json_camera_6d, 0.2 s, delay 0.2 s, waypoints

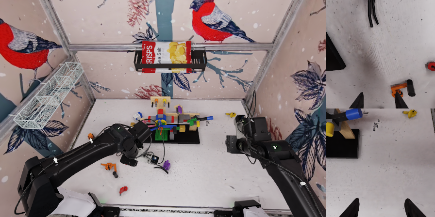R 305 148 668, 3 12 99, 100 1 -3, 58. L -130 230 719, 1 54 84, -29 81 -51, 39. Camera 802, -2 -70 -72
{"right": {"position": [0.305, 0.148, 0.668], "rotation": [0.019, -0.992, 0.122, 0.999, 0.014, -0.035], "gripper": 0.058}, "left": {"position": [-0.130, 0.230, 0.719], "rotation": [0.958, 0.238, -0.161, -0.288, 0.809, -0.513], "gripper": 0.039}}

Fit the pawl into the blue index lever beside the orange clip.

{"right": {"position": [0.305, 0.148, 0.668], "rotation": [0.020, -0.992, 0.124, 0.999, 0.015, -0.040], "gripper": 0.058}, "left": {"position": [-0.170, 0.311, 0.692], "rotation": [0.780, 0.453, -0.431, -0.587, 0.291, -0.756], "gripper": 0.040}}
